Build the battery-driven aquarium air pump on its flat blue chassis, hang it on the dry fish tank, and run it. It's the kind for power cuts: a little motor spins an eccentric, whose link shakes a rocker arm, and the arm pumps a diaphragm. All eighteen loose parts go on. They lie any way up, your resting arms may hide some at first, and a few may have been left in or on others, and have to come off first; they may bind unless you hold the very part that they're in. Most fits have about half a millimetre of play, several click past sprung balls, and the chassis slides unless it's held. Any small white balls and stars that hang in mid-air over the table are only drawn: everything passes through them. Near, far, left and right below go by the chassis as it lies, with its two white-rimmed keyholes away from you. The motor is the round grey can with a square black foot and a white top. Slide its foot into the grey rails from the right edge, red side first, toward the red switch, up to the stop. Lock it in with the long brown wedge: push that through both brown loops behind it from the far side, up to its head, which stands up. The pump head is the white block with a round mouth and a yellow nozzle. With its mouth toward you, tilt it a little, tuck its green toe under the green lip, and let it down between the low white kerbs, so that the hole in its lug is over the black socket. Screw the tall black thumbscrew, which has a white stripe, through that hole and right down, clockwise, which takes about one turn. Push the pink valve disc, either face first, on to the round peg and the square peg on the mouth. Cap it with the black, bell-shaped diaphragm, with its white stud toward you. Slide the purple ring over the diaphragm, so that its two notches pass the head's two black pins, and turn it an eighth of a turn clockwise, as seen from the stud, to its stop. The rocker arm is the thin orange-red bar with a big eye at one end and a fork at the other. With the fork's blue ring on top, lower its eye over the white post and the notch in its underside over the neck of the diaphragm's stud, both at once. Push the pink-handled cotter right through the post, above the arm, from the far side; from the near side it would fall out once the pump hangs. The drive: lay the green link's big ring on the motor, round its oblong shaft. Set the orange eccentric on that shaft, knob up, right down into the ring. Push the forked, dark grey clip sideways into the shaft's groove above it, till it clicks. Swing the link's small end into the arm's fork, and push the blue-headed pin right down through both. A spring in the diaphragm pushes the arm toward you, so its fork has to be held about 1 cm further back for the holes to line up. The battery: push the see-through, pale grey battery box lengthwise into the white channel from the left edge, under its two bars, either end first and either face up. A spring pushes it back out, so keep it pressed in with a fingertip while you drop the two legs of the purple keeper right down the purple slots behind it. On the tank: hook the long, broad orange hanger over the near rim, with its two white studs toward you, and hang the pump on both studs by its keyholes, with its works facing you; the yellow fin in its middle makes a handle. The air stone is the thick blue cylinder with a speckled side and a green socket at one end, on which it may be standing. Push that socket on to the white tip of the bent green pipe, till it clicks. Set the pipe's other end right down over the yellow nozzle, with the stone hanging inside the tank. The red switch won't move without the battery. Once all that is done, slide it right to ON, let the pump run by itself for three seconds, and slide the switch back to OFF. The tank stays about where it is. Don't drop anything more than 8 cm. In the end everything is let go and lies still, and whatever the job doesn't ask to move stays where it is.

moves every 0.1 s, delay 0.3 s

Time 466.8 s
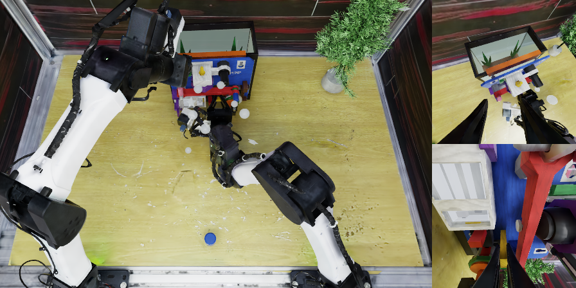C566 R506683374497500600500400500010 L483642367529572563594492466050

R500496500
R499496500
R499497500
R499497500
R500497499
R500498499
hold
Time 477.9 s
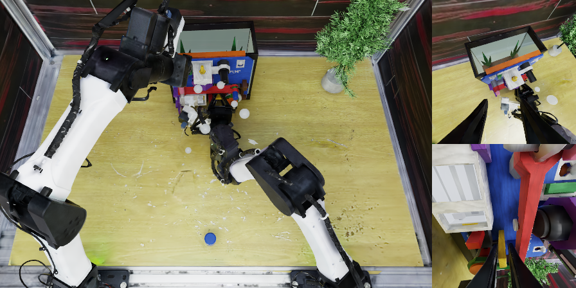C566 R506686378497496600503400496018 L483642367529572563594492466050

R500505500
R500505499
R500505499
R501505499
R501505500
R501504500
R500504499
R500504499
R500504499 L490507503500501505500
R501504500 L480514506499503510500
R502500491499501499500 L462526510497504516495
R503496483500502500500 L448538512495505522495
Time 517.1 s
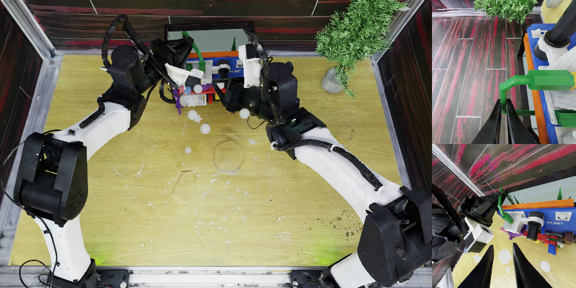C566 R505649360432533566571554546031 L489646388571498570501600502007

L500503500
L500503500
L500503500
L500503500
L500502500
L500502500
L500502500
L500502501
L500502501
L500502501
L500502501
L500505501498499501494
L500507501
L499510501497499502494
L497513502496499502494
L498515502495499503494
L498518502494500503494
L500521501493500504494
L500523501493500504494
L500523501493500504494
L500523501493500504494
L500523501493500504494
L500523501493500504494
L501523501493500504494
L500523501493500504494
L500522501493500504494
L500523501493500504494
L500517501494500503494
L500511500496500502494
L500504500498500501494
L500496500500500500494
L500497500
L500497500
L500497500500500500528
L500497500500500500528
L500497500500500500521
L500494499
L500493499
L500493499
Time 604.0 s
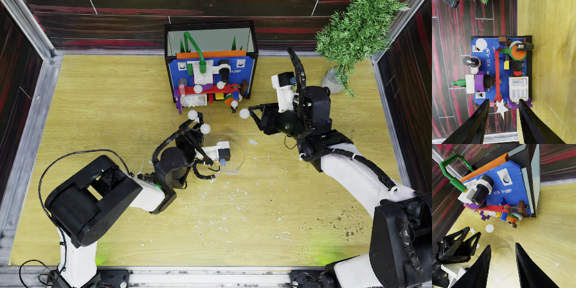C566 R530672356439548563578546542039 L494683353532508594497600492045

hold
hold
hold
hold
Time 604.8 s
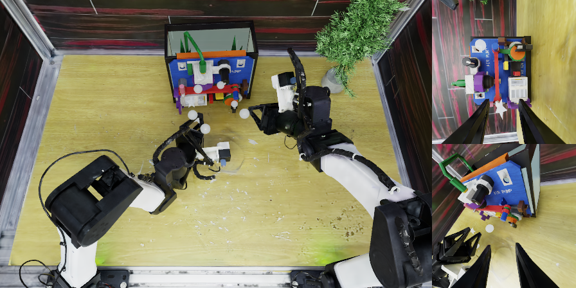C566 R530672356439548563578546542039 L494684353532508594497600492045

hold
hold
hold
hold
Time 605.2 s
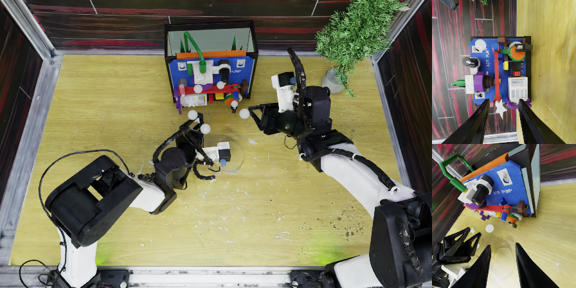C566 R530672356439548563578546542039 L494684353532508594498600492045

done
